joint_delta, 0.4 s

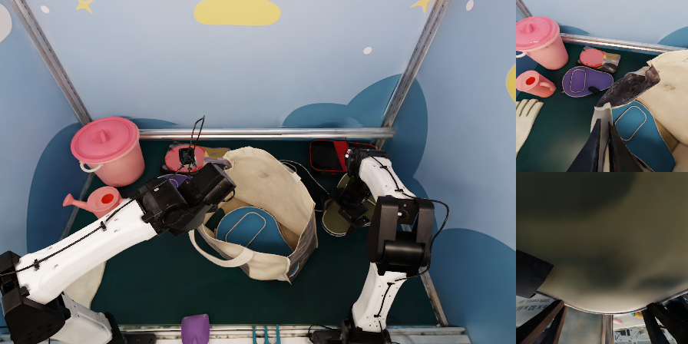R joints -6 109 87 -77 -11 46, 320 -308 105, -14 20 -97, -80 -60 -1, 94. L joints -53 89 92 -64 -42 -51, 303 91 288, 75 11 -65, 15 -99 1, 12. Camera -120 -51 879, 63 -2 -77, -2 -100 1

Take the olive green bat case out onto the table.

R479551454582484519466 L507503495527540488497
